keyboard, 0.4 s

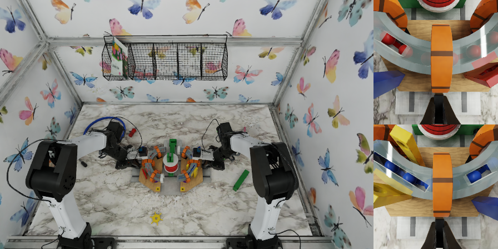R 88 841 445, -50 86 1, 1 -1 100, 10. L -226 841 446, 49 87 -1, -1 0 -100, 10. Camera 883, 0 78 63, 100 0 0

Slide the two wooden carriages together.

R> a14 w1 x10 L> d14 x10
